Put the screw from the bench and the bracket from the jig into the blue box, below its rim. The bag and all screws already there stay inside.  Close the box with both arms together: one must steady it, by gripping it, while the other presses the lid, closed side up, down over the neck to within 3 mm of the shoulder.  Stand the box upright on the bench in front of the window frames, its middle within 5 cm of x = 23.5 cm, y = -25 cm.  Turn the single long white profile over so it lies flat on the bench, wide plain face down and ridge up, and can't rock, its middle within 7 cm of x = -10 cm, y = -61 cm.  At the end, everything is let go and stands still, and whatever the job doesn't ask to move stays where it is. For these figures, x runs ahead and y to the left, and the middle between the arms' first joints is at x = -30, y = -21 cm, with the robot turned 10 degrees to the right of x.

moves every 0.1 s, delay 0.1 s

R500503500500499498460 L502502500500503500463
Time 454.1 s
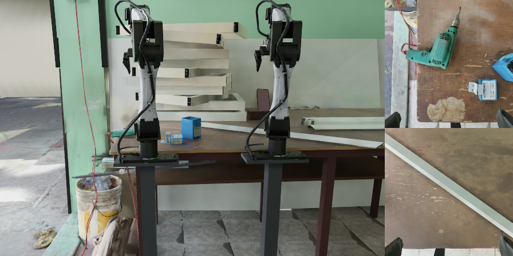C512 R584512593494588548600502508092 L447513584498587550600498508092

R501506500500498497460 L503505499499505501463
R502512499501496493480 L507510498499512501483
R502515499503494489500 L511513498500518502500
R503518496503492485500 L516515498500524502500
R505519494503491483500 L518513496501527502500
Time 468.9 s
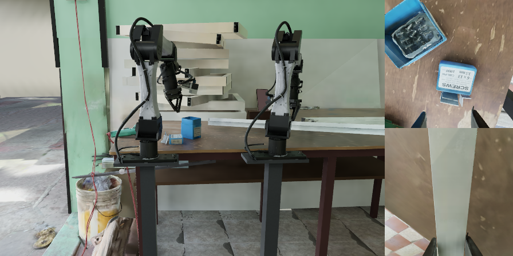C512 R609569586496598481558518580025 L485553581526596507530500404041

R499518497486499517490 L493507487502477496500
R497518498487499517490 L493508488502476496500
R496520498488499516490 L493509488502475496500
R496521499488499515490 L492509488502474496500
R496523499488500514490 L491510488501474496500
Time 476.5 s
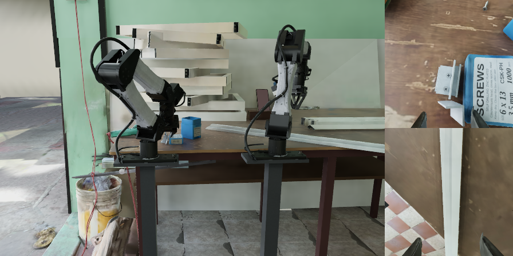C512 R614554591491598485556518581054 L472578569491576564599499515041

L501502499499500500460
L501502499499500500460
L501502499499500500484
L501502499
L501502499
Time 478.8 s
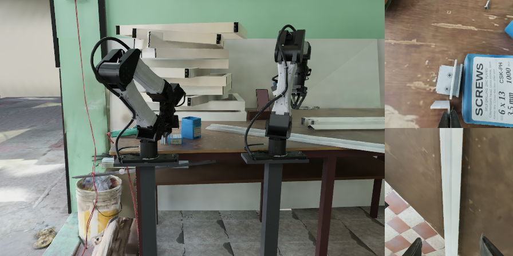C512 R613554591491598485556518581054 L471578568490577563599501516001

L507452504501498495499
L512441513503496492499
L514440516499492489499
L514445516495489487499
L517453519491486485499
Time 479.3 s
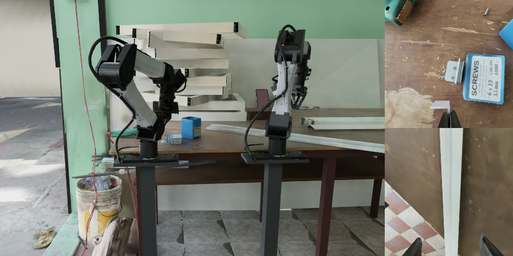C512 R613554591491598485556518581054 L471563567487583554598503520001

L520458522491484483499
L524468527490483482499
L527476530489483482499
L530481534489482482499
L532485536489482482499
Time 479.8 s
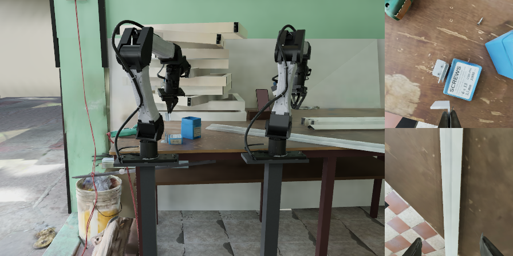C512 R613554591491598485556518581054 L478553577490595530591497541001

L533487537489482483499
L534488537489482483499
L534488537489481483499
L533488537488481483499
L524489526493486487499
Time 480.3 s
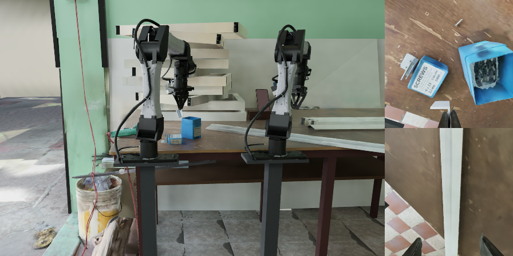C512 R613554591491598485556518581054 L488552591500600508580495560001

L523490524494487488499
L521489521493488488499
L521491525494488489499
L516498518494490491499
L513501513496492493499
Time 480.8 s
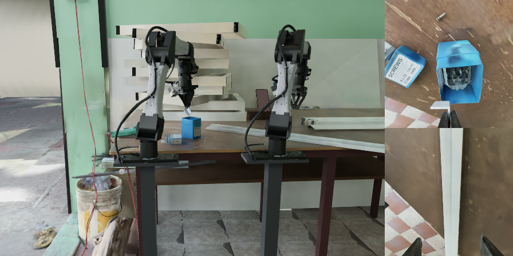C512 R613554591491598485556518581054 L494554599508600497571497570001

L510502509497494495499
L507500508497495496499
L506498508498496496499
L505498507499496496499
L504499506500497497499
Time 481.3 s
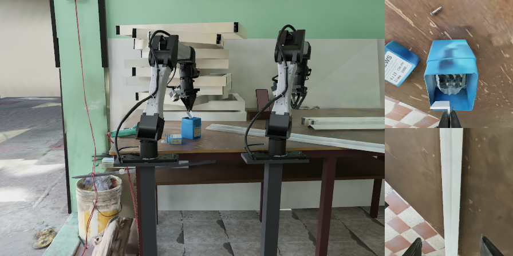C512 R613554591491598485556518581054 L496557600509599491569500573001

L504500505500497497499
L504500505500497498499
L503500504499497498499
L503498504500498498499
L503497505501498497499
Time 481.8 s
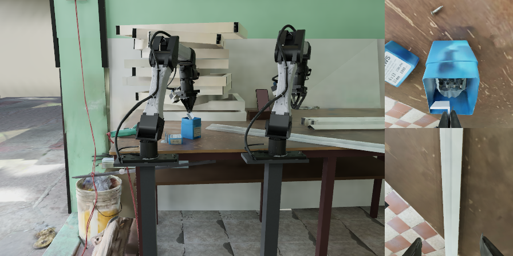C512 R613554591491598485556518581054 L496559600509599489568502573001

L504495505501498497499
L503495504501498497499
L503495505501498497499
L504495505501498497499
L504495505501498497499
L504495505501498497499
L503495505501498497499
L504495505501498497499
L503495505502498497499
L502495505502498498499
